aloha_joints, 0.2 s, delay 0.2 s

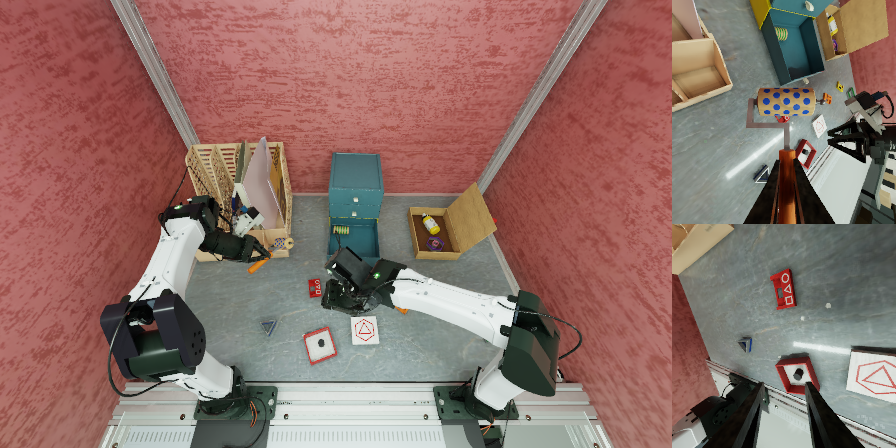R joints 56 101 79 -42 -10 63, 213 67 125, 10 46 -88, -5 -88 -46, 41. L joints 11 95 85 -78 43 29, 320 252 198, 16 -66 -74, -37 -73 57, 16. Camera -47 59 799, 63 -1 -78, 0 -100 1
[0.193, 1.651, 1.491, -1.358, 0.745, 0.499, 0.17, 0.986, 1.758, 1.386, -0.729, -0.179, 1.106, 0.43]

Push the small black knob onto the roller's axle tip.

[0.189, 1.675, 1.502, -1.397, 0.770, 0.520, 0.00, 1.140, 1.965, 1.668, -1.128, -0.057, 1.039, 0.43]
